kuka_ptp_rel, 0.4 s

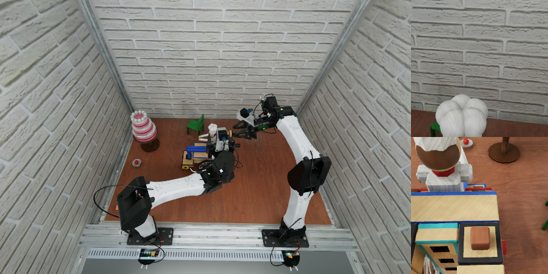R joints 11 115 119 -71 -58 -65, 403 -80 277, 3 87 -48, 100 -3 1, 47. L joints -63 93 67 30 -72 4, 329 13 335, 99 15 1, 15 -99 1, 65. Camera -115 67 889, 62 0 -79, 1 -100 1

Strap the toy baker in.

R: PTP_REL {A1 -3.44, A2 -3.13, A3 -8.25, A4 8.21, A5 -7.80, A6 3.55}
R: GRIP(47.3)
L: PTP_REL {A1 1.05, A2 -5.58, A3 -2.91, A4 -20.19, A5 -3.06, A6 -21.79}
L: GRIP(66.2)
